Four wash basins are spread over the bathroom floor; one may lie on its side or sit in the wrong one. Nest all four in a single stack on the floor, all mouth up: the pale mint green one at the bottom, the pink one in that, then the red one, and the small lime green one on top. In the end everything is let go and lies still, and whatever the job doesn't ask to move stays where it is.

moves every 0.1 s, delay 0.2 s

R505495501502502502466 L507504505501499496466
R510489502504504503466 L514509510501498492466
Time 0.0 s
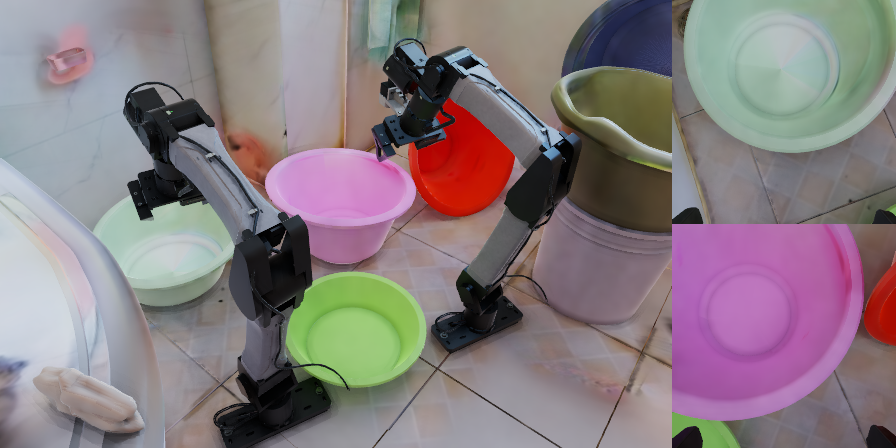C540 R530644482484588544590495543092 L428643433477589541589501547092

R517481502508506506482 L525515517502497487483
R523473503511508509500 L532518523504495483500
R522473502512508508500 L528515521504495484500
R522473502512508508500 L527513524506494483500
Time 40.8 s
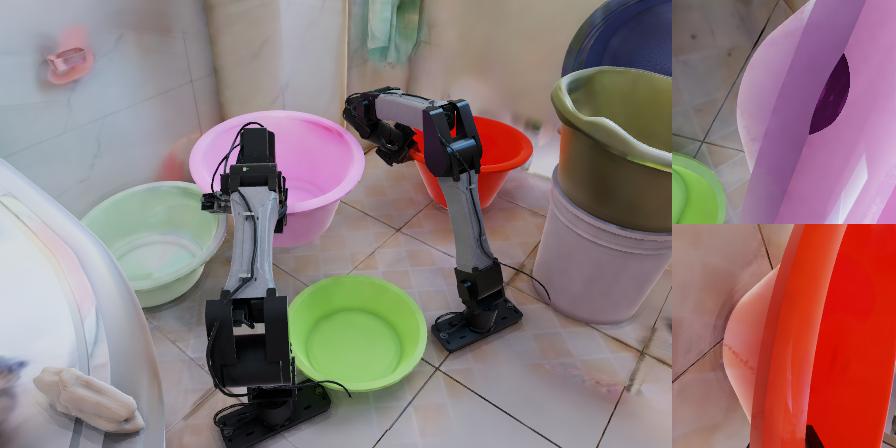C540 R548679534567559545555420523019 L468655445503575566504434575023

L496471510512497501490
L497477508510498501490
L498484507508499501490
L499488505506500501490
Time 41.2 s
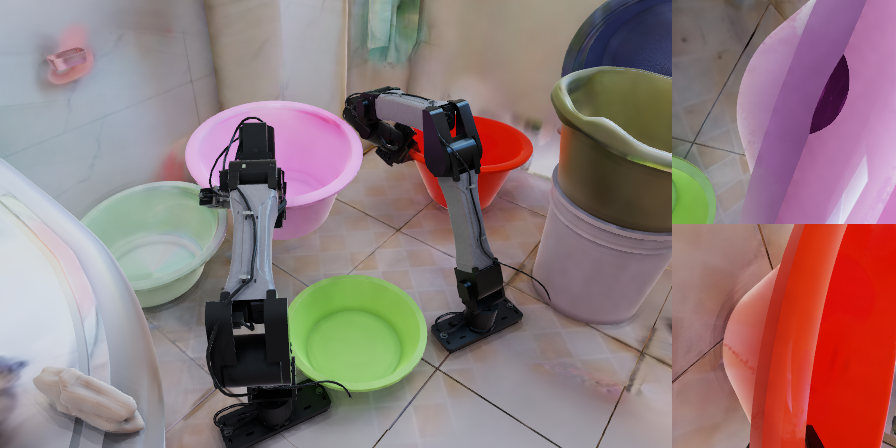C540 R548679534567559545555420523019 L467651447501571570503430571023

L500491504505500500490
L500494503503500500490
L500497502
hold
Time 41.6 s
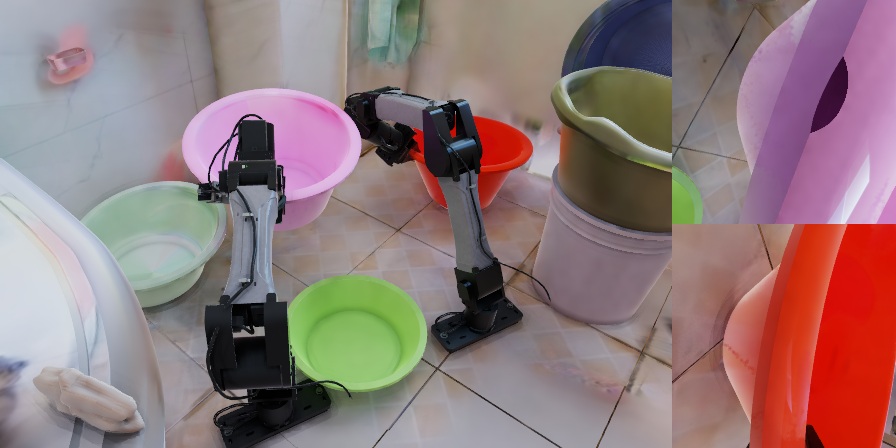C540 R548679534567559545555420523019 L467648448500568574503426568023

hold
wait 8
L492499500498496500490
L483496500496493500490
L469494499493487501490
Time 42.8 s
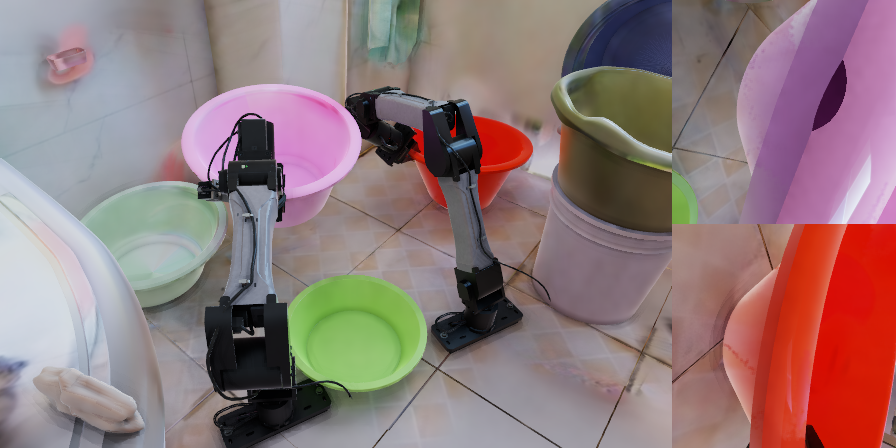C540 R548679534567559545555420523019 L467647448500567574503426567023

L458497496489482501490
L465505492488484501490
L464510490487483500490
L462512488486482500490
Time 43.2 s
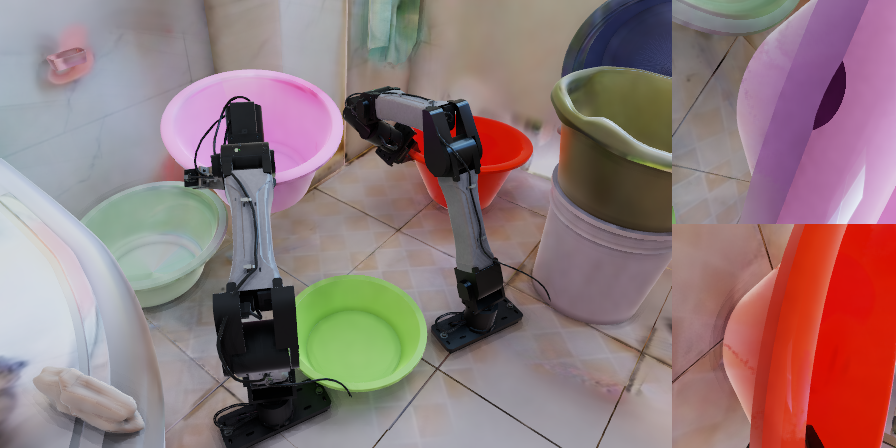C540 R548679534567559545555420523019 L457640451489566574494425566023

L466511489487484500490
L462513489488483500490
L460515487488482500490
L463515487489484500490
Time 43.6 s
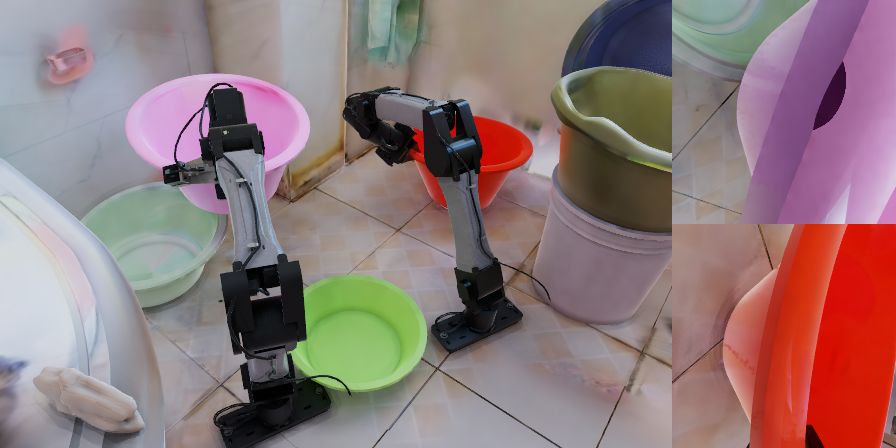C540 R548679534567559545555420523019 L447639451478570568485429569023

L461519487490483501490
L460523487491482501490
L462523488492483501490
L462532491492483501490
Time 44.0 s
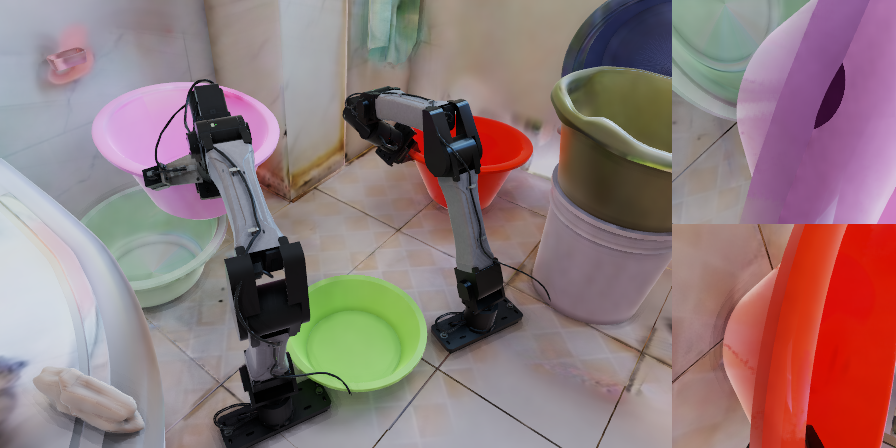C540 R548679534567559545555420523019 L436641450467573560475432569023

L464541494494483500490
L466546496494484500490
L473552497494485499490
L479554499495487498490
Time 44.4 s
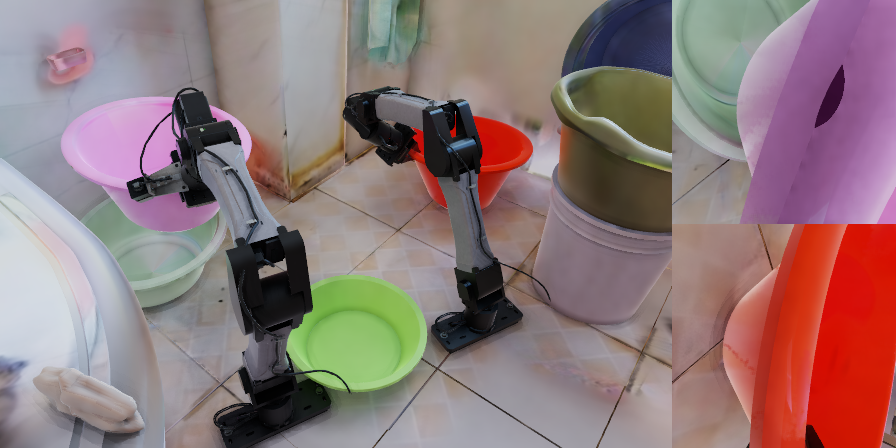C540 R548679534567559545555420523019 L426648449458574552465434566023

L485554499496488498490
L487555498496489497490
L487555497496488497490
L490545496497491497490
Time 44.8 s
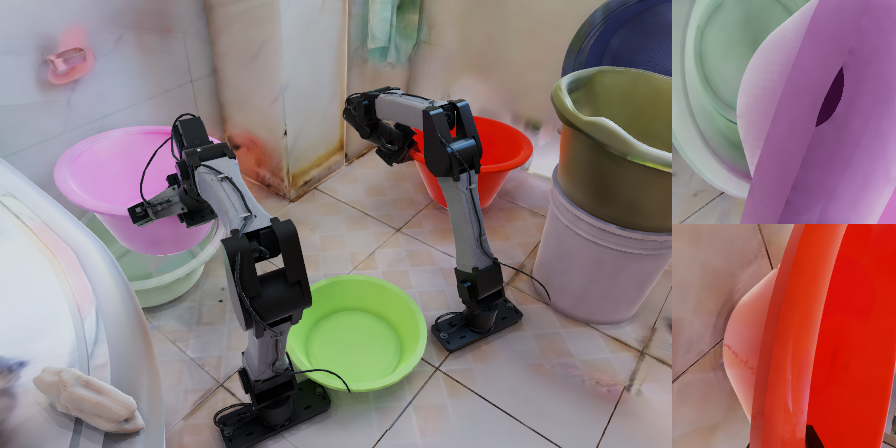C540 R548679534567559545555420523019 L422662450456577546457436564023

L490543494497491496490
L491545493496491495490
L491547492495492494490
L492548490494492493490
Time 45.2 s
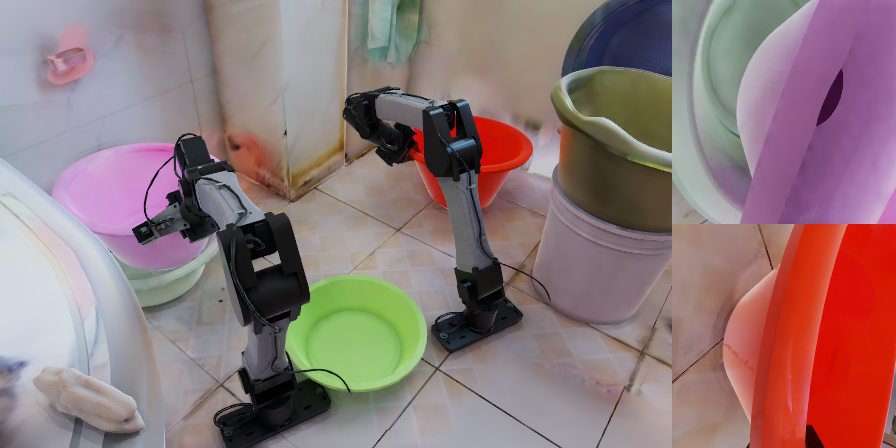C540 R548679534567559545555420523019 L420671451453577544451436559023

L495541489494494493490
L498536490495496493490
L503535486492497493490
L507538481489498492490
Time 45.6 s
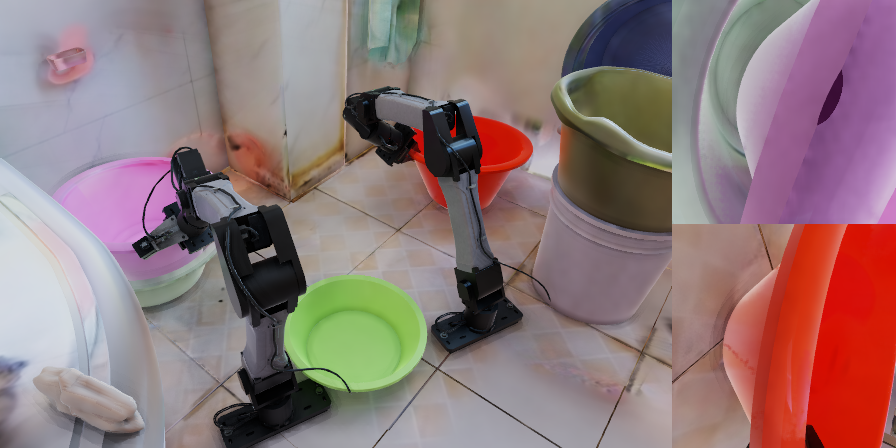C540 R548679534567559545555420523019 L417678451453578541445438556023

L510541476487499491490
L513543472484500490490
L513540472483500490514
L513535472482500489514
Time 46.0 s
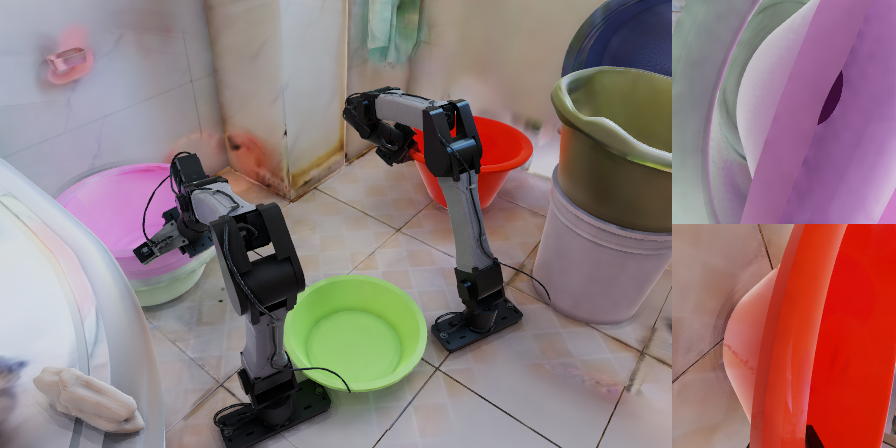C540 R548679534567559545555420523019 L417681450454580539443440556023

L515529471482500489526
L517523469483500490515
L525515463483500490516
L532512456483500490509
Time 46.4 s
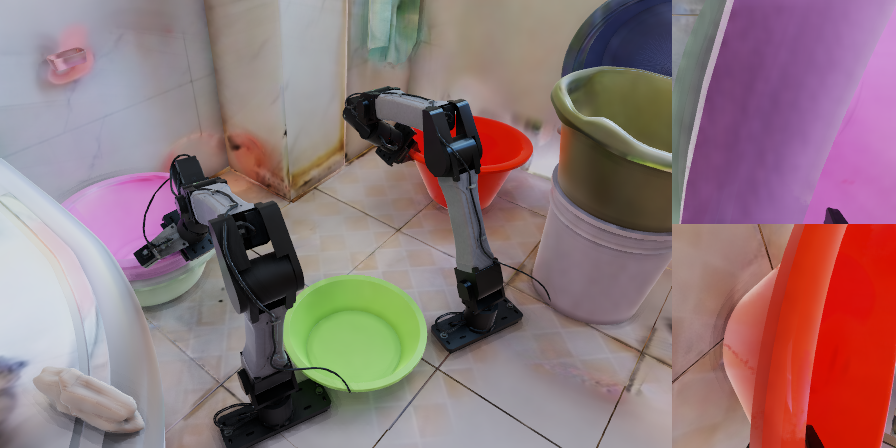C540 R548679534567559545555420523019 L417681450454580538442441556049

L539507448483500491505
L543503445484500492500
L542503444485499493500
L539507443485498494500
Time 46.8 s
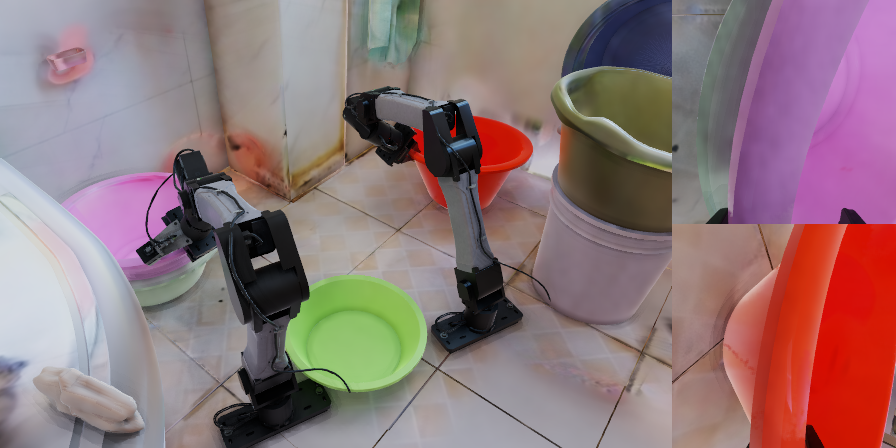C540 R548679534567559545555420523019 L423675446456580541443440556058

L533515443489497496500
L527524444490497497500
L522533445490497498500
L516537455487498497500
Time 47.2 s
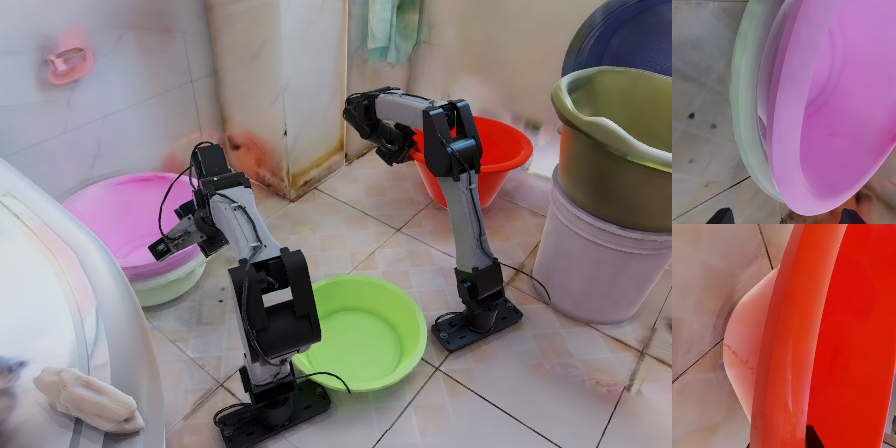C540 R548679534567559545555420523019 L431666439453574549445433550058

L512540461489498498500
L508541465491498498500
L506541467494498500500
L504535473496498500500
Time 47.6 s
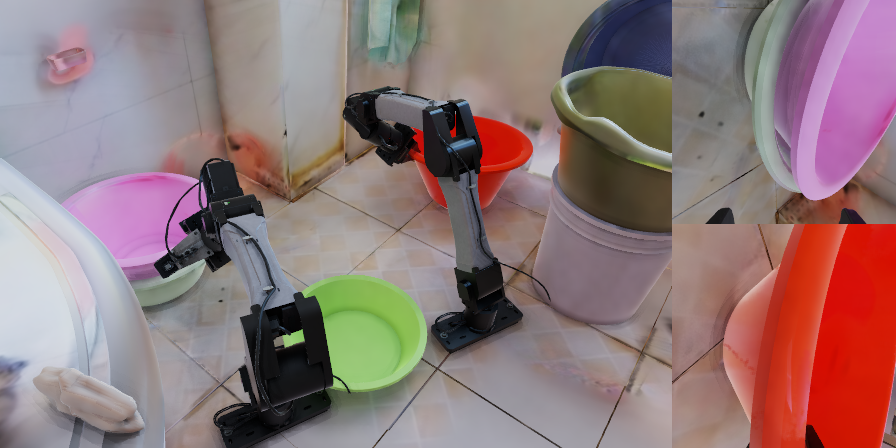C540 R548679534567559545555420523019 L434668432451570552447429546058

L502533476498499501500
L501534477499499502500
L501534478498499502500
L502533483494500500500
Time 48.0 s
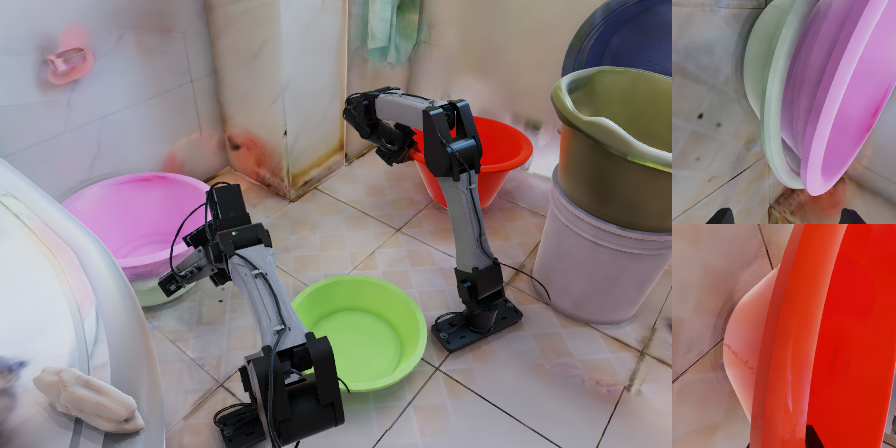C540 R548679534567559545555420523019 L435669428447560559450421536058

L502532487491501498500
L501535488487500496500
L503537487486500495500
L504538487486501495500
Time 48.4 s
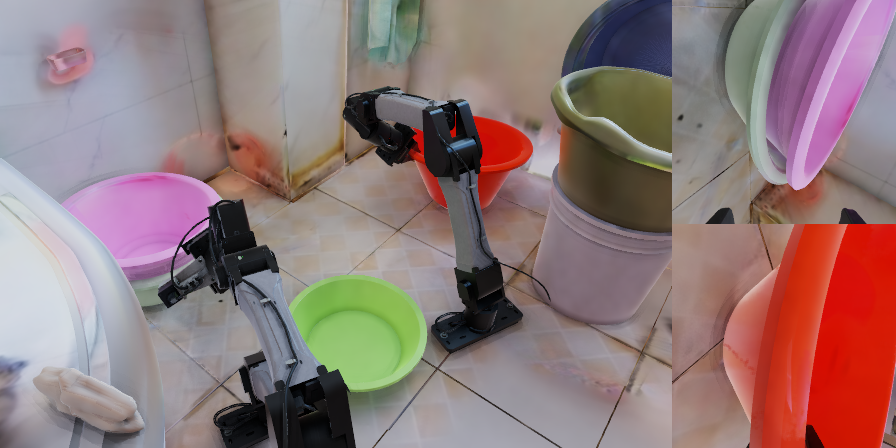C540 R548679534567559545555420523019 L434667426444553564454416529058

L504537487486501495500
L504533488487501495500
L505524490490501496500
L505518492491501496500
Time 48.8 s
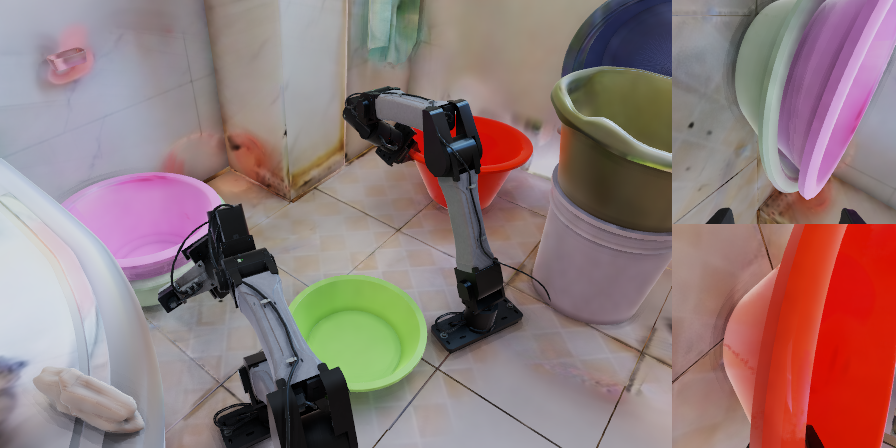C540 R548679534567559545555420523019 L434671425444556561453418532058

L504515493493501497500
L503510495495500498500
L502505497
L501502498
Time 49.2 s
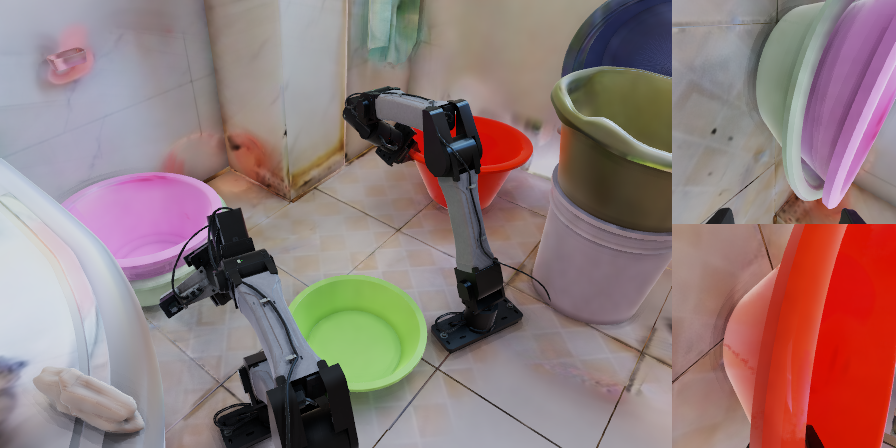C540 R548679534567559545555420523019 L435675424446562558451422538058

hold
hold
L498499500
L498498500
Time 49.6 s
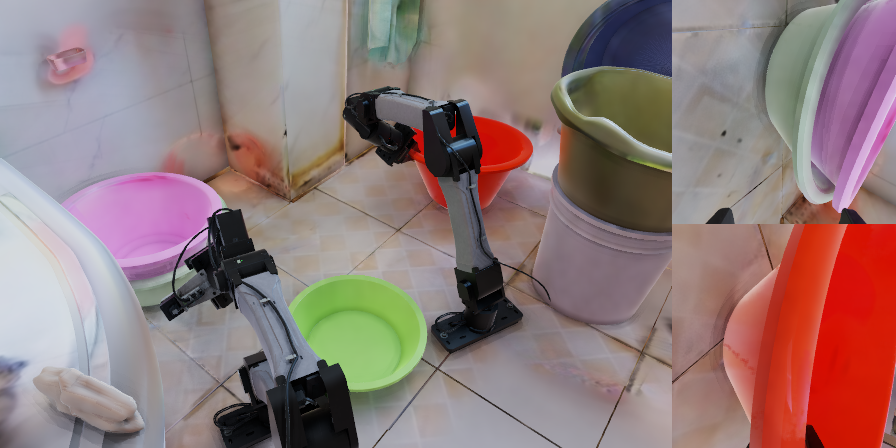C540 R548679534567559545555420523019 L435676423447563557451423540058

L498499500
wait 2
L499498501
L499498501
L499498501
hold
L500498501
R502495501502500495490
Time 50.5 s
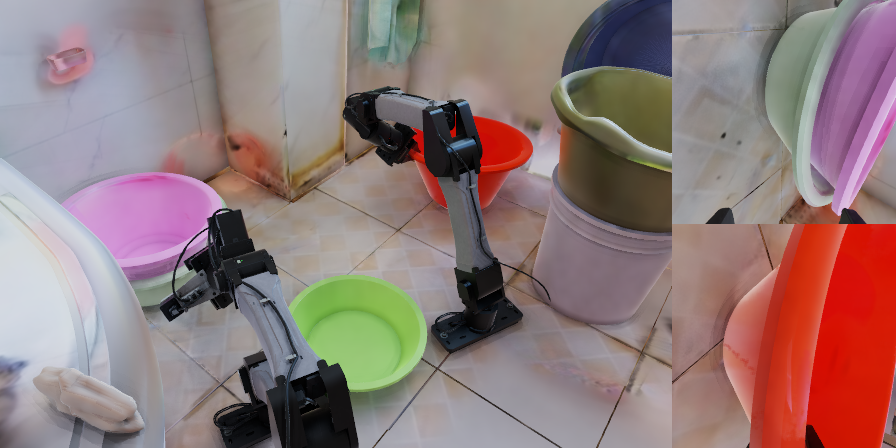C540 R548679534567559545555420523019 L435676423446563556450423539058

R505489502504500491490
R503479498507497486490 L500498501
R501468495509495482490 L500498501
R495457485510491481490
R488442477511487482490
R484434471512484484490
R485431470513484485490
R489436469512484485490
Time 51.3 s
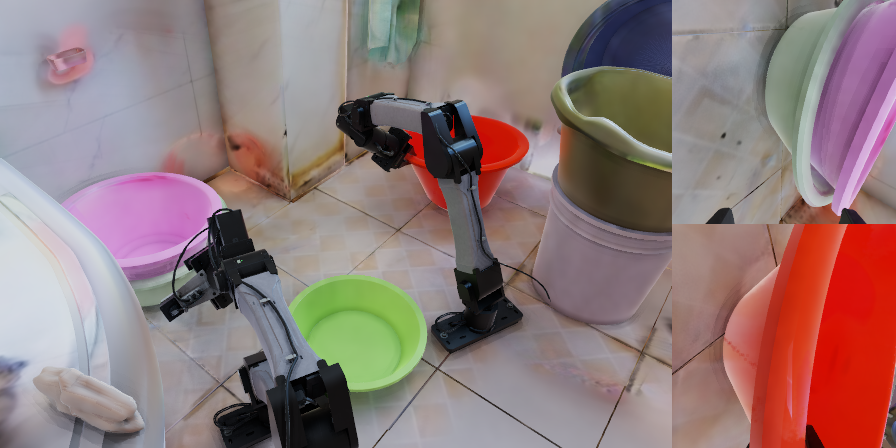C540 R542676528565555552549417528019 L435676423446563556450423539058

R497450479510489485490
R497455477508489485490
R494456475509488486490
R492454468509486486490
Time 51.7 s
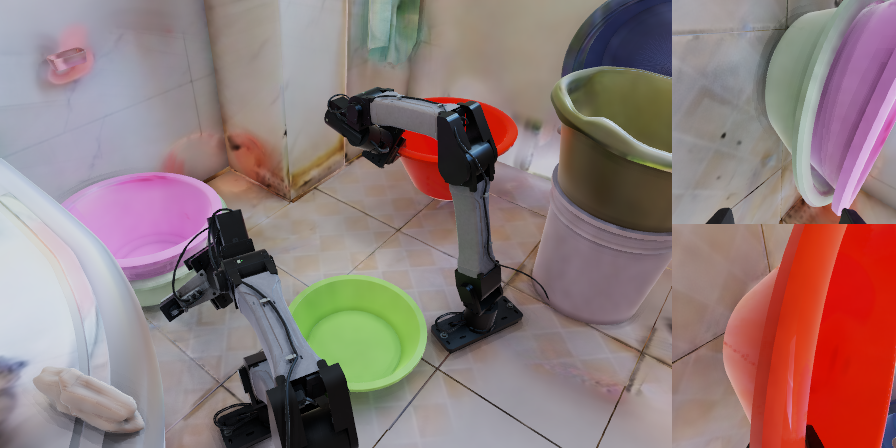C540 R535667519557553563546416530019 L435676423446563556450423539058

R496455474509489487490
R497455474510489488490
R497457472511488488490
R495456467511486488490
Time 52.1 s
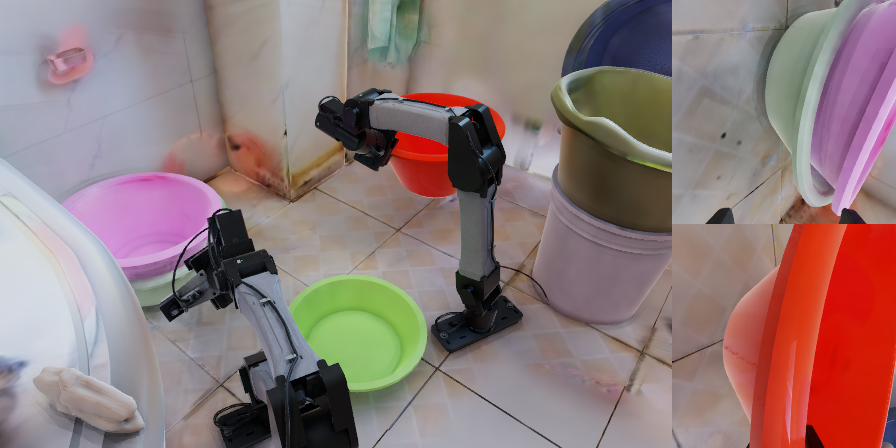C540 R528662510547553570542416535019 L435676423446563556450423539058

R498459473511489488490
R498458475512489489490
R497460474512489489490
R495458469513487490490
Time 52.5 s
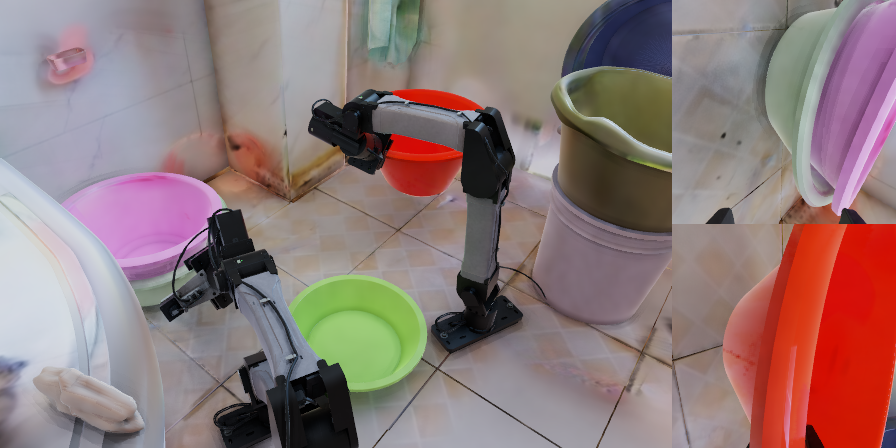C540 R523657501537553577537416540019 L435676423446563556450422539058

R499459476513489492490
R499458476515490494490
R498458476515489495490
R494457471515487495490
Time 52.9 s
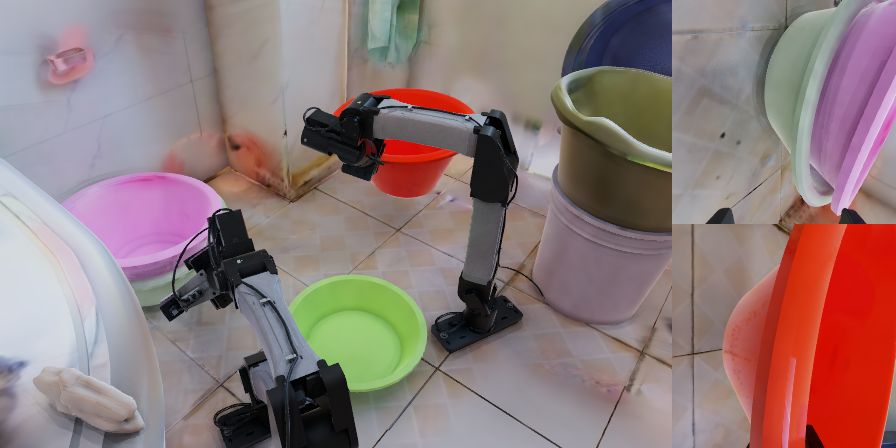C540 R517654491526553581531416544019 L435676423446563556450422539058

R496459478515490496490
R497457480516491497490
R495455480517490499490
R492453475517487500490
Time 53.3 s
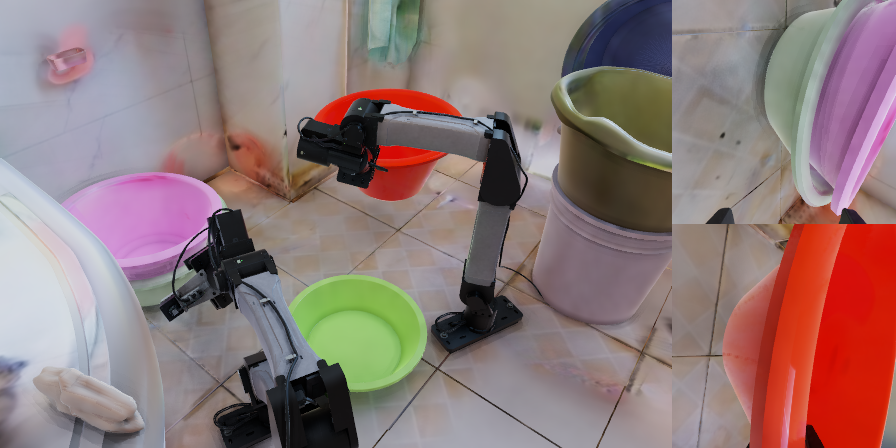C540 R511651481515552584524416548019 L435676423446563556450422539058

R495456482517490500490
R495454483517490501490
R493453483517490502490
R489451478518488502490
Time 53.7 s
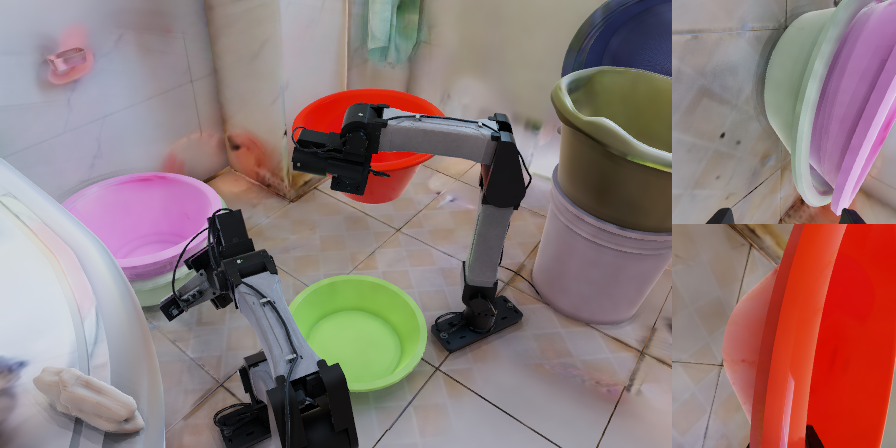C540 R505648471502552586519416550019 L435676423446563556450422539058

R493456484517490502490
R490458486517491501490
R487460487517490501490
R479456482517487501490
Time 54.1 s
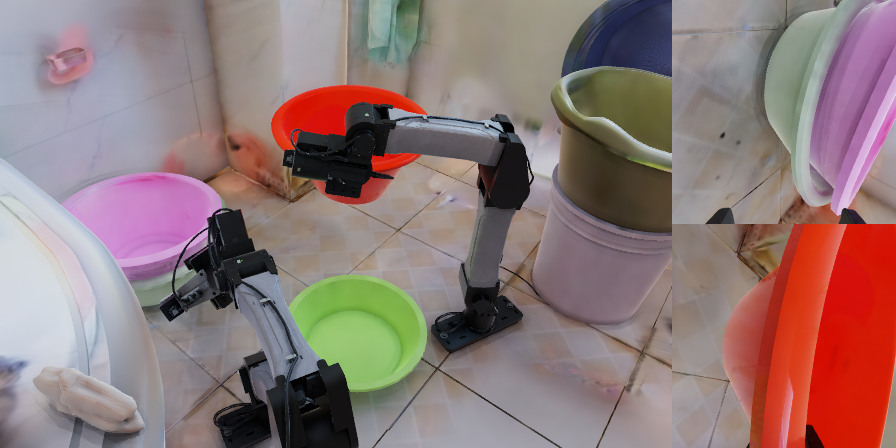C540 R500643462489550586517416551019 L435676423446563556450422539058

R483463487517490500490
R477464489517490500490
R472464491516490501490
R464461487516488503490
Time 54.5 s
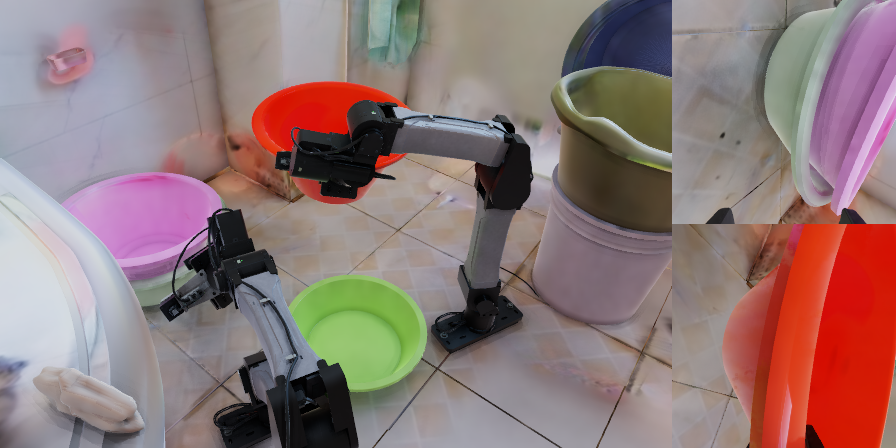C540 R494638455477549584511415552019 L435676423446563556450422539058

R472464491515491504490
R470466492514490503490
R468468495513489503490
R464468494511489504490
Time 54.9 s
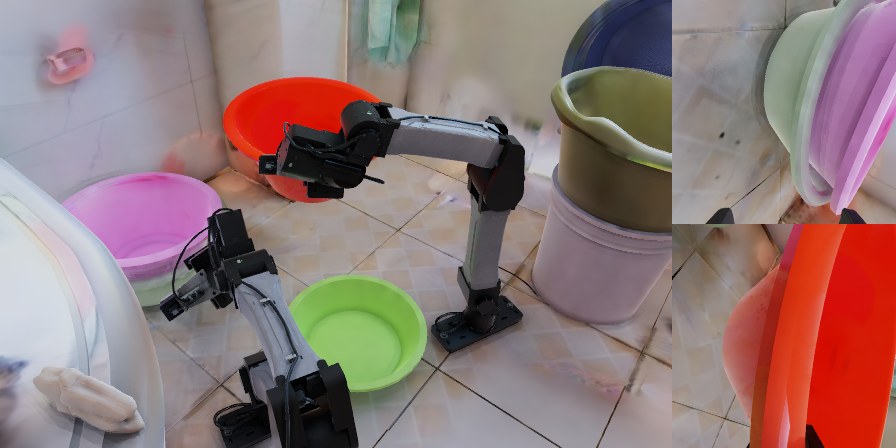C540 R486635451466546582505414551019 L435676423446563556450422539058

R465470493509489504490
R475472496509493505490
R479474498509494505490
R482475500508495505490
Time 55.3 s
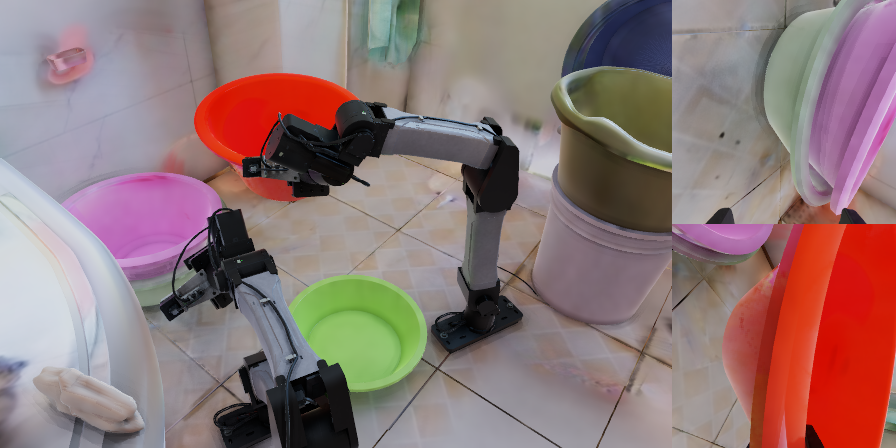C540 R476633448456546578498413550019 L435676423446562556450422539058

R482476500508496505490
R482477500508497505490
R483477502507498506490
R485475503507498506490
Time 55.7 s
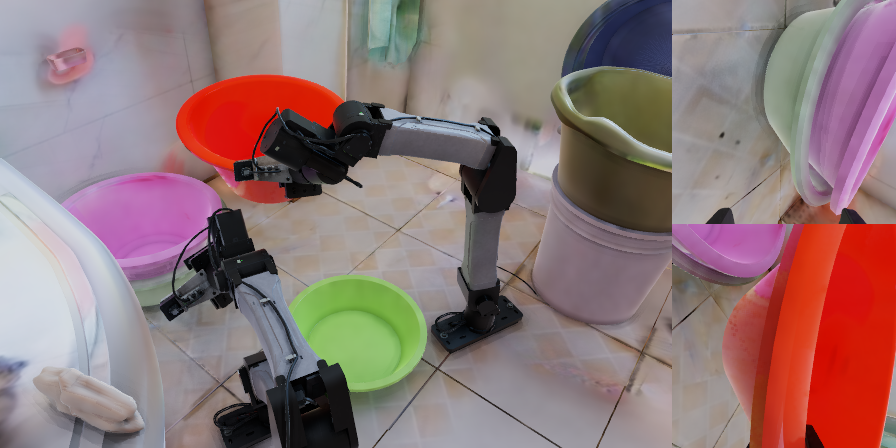C540 R472633446451546574493413549019 L435676423446562556450422539058

R487474504507499507490
R487473505507499508490
R489473505507500508490
R491474505507501508490
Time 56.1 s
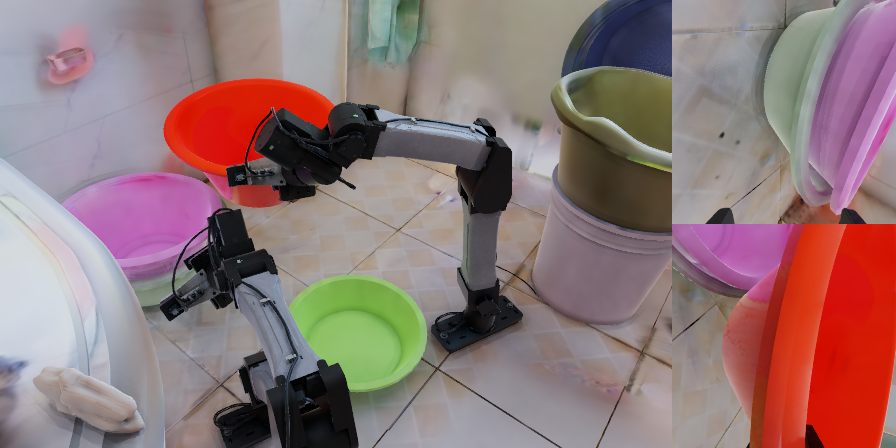C540 R469633445448547571489414549019 L435676423446562556450422539058

R493475506507503508490
R494475506507503508490
R495474506507504508490
R496474507507504508490
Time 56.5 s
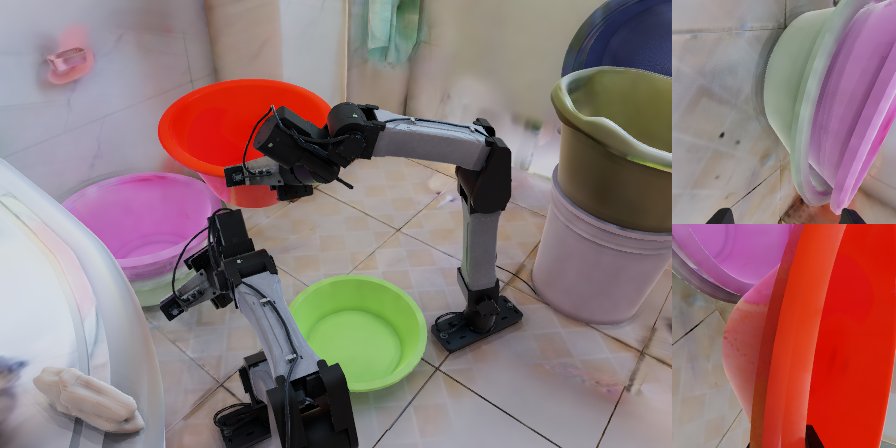C540 R468633445447547570488414549019 L435676423446562556450422539058

R497476506506504508490
R500481507506504506490
R501487506505504504490
R502491505504503503490
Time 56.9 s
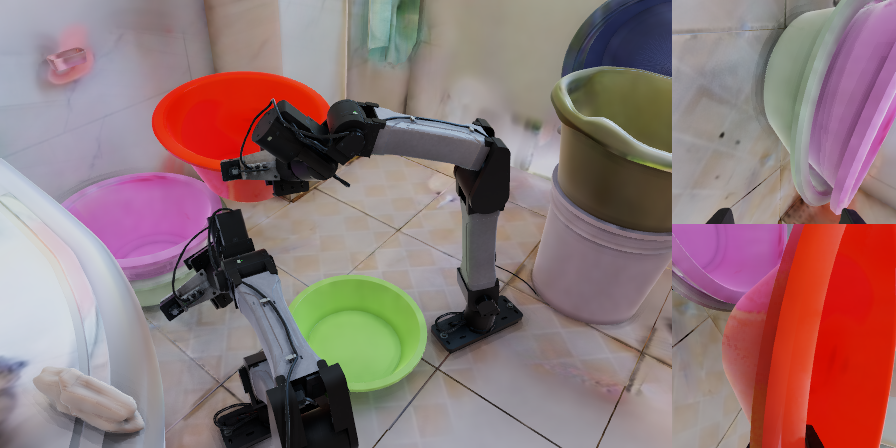C540 R466629446444543571493412547019 L435676423446562556450422539058

R503494503502503502490
R502497501
R502499500
R501501499
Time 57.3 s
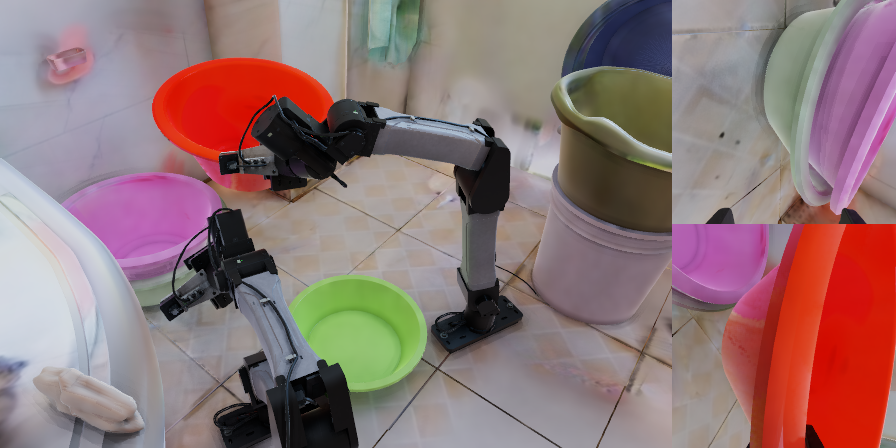C540 R466627447446538575496410544019 L435676423446562556450422539058

R501503498
R501504498
R501504499
R501503500
R501503500
R501503499
R500503499
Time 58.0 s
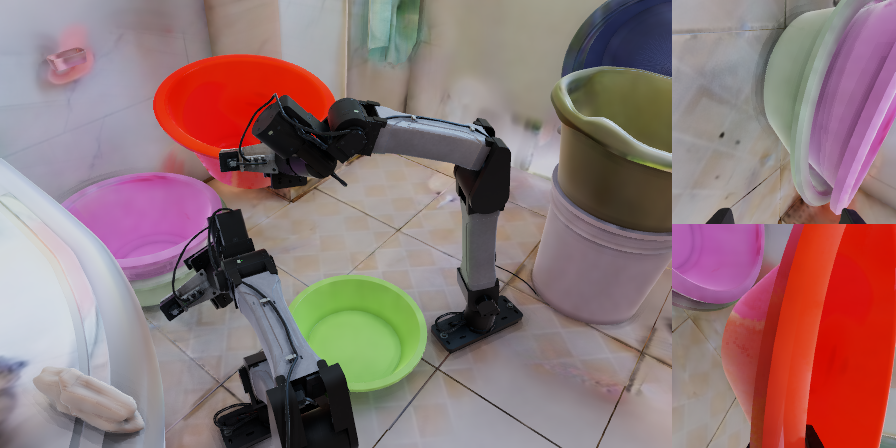C540 R466626447446538575497410544019 L435676423446562556450422539058

R500502499
hold
hold
hold
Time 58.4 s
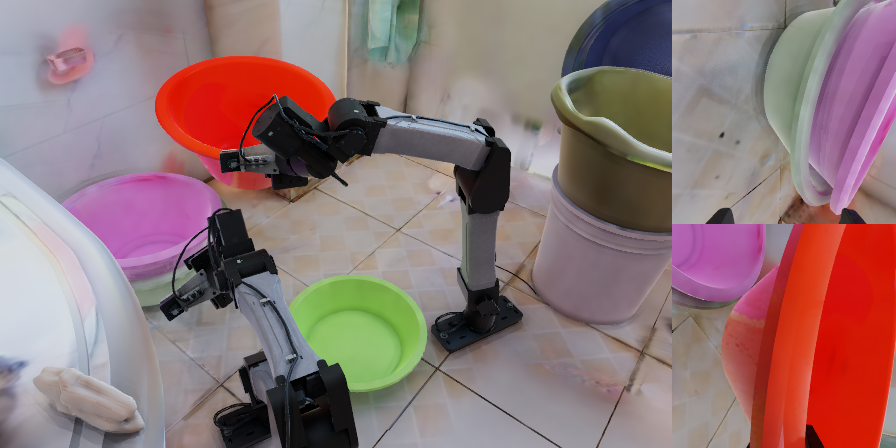C540 R467626447446538575497410544019 L435676423446562556450422539058

hold
R489504500500494499490
R480506500500490499490
R465511500500483499490
R456514502501479500490
R458511501501479501490
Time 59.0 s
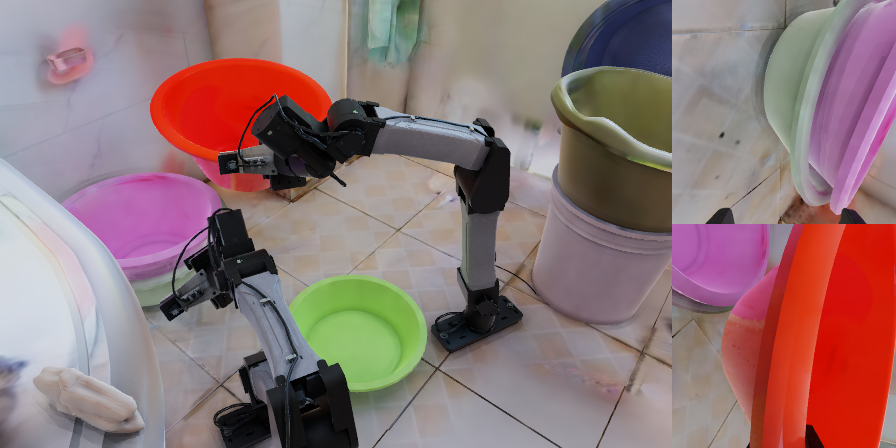C540 R464628447443540572493411544019 L435676423446562556450422539058

R454510500501477502490
R450509498501474504490
R453509498501477504490
R453515498502475503490
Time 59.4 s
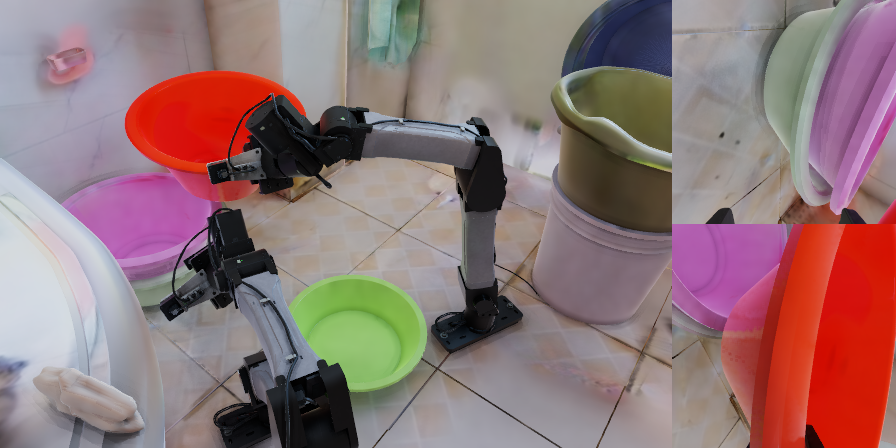C540 R454633450433542561483411543019 L435676423446562556450422539058

R451516498502473504490
R457512498501475505490
R459515500501475505490 L502501500499503500500
R461522500500473504490 L505502501498507501500
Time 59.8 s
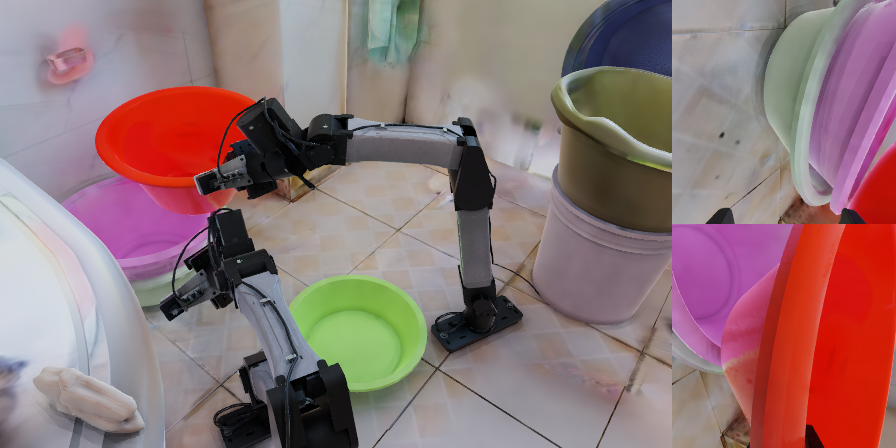C540 R445640453424544548474412539019 L435676423446562556450422539058

R463529498500473502490 L506502501498508501500
R467538498500473499490 L508503500497512501500
R473544499500474497490 L510505500495514501500
R478545502500475497490 L512507499494516501500
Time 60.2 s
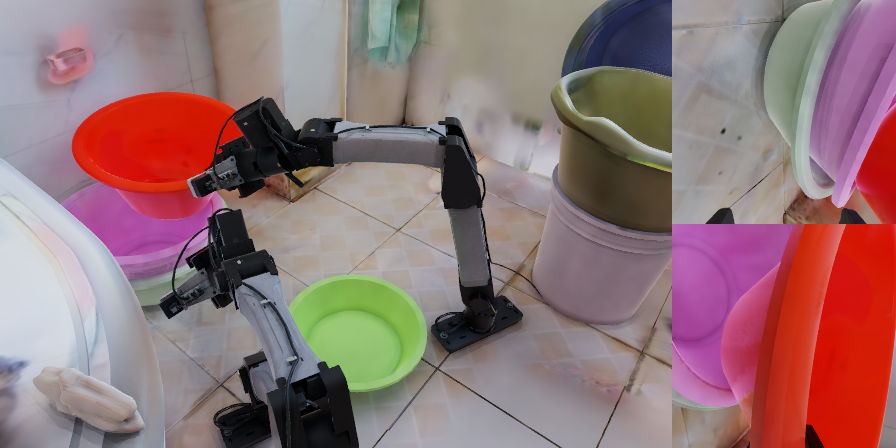C540 R436647457417543534468412534019 L437676424449562560454422542058

R483533503500480499490 L511508499494513501500
R485530505501482500490 L513510498493516501500
R486530505502482500490 L516512497491519501500
R488527504502484500490 L515513496491517500500
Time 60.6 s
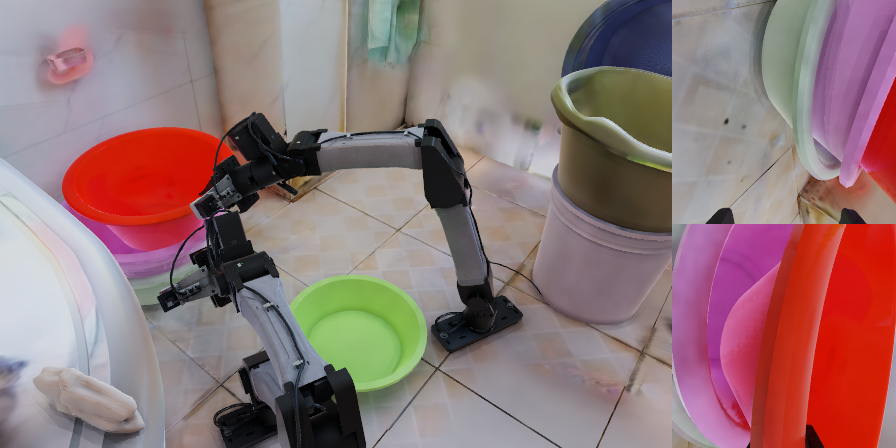C540 R433660459416551519455415529019 L439675425455562564463422550058

R488530504501485499490 L518514495490520500500
R489531503501485499490 L520514495490522501500
R489525503502486500490 L522514495489525501500
R491519504502488501490 L524513496490528501500
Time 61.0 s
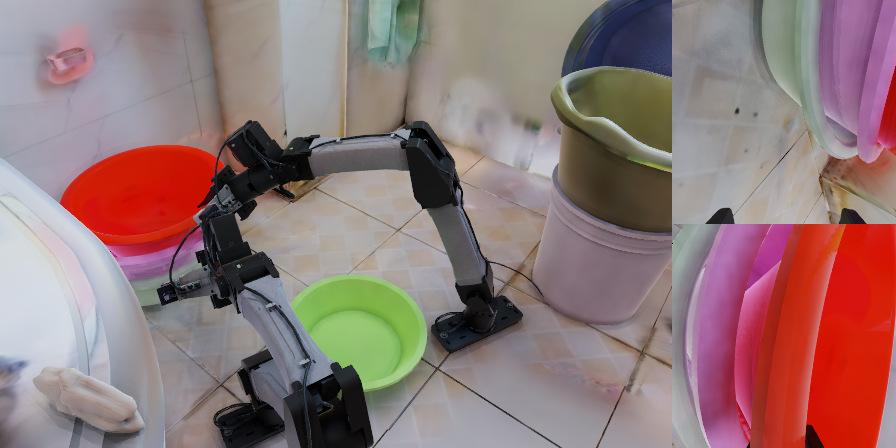C540 R431670460417555509448418524019 L442677425464565567474424560058

R493509503502491503490 L525512496490529501500
R495508503501493502490 L526514496489529501500
R497512500499494501490 L527515496489530500500
R498516498498493499490 L526516494489530500500
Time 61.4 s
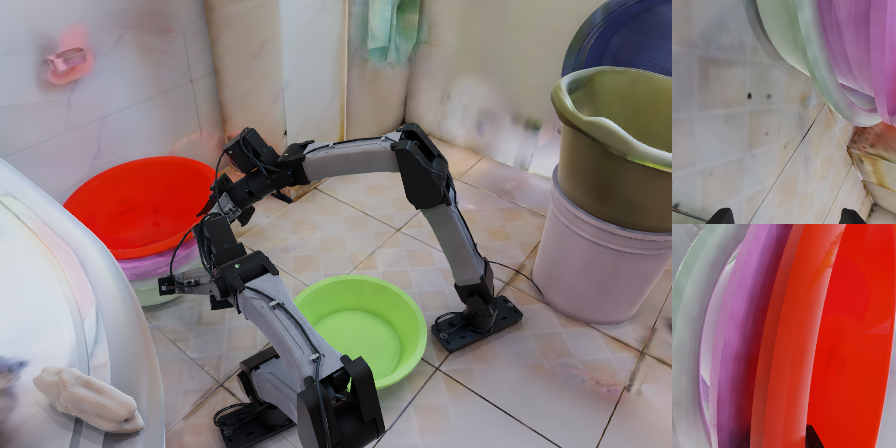C540 R430673460417555505446418520019 L446678425477569569494428570058

R498517494496492497514 L525515493489529500500
R499518491494491496514 L526514493490529500500
R505517489493491495526 L526514492490530499500
R512516486492490494515 L525514491490529499500
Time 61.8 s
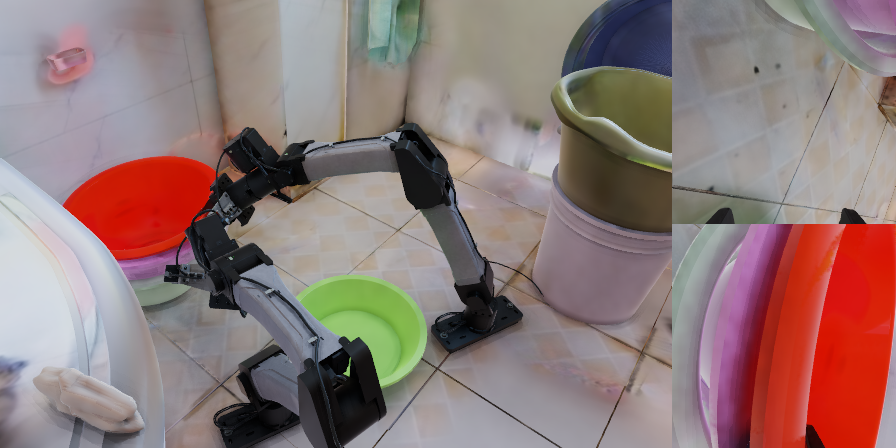C540 R429673461417555504447418520031 L451681424492575566516436575058

R524513484492490493520 L524513490490529499500
R536510481492491492513 L525512489491529498500
R549509479493491491507 L525512488492529498500
R555508478493492491500 L524512487492529498500
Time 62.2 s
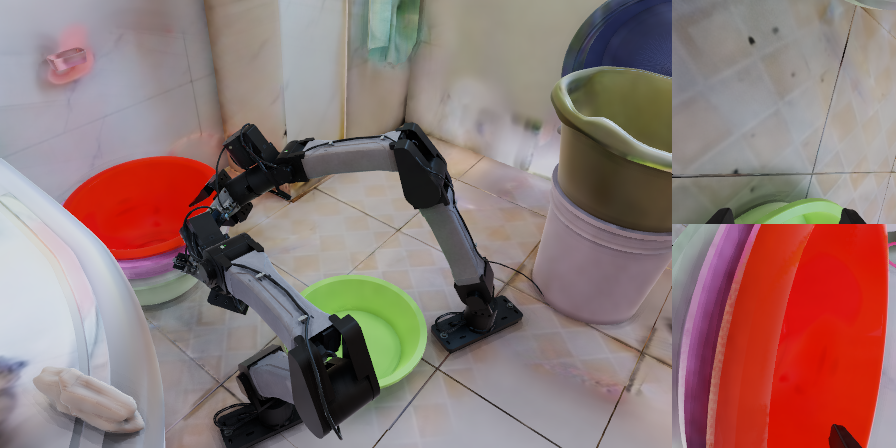C540 R430671461415553503448417520057 L455683424506580559538443573058

R553499483495493495500 L524511486492528497500
R550486489497495500500 L523509486492526497500
R539483492497495502500 L521507487493521496500
R533479499498496503500 L520507486493519495500
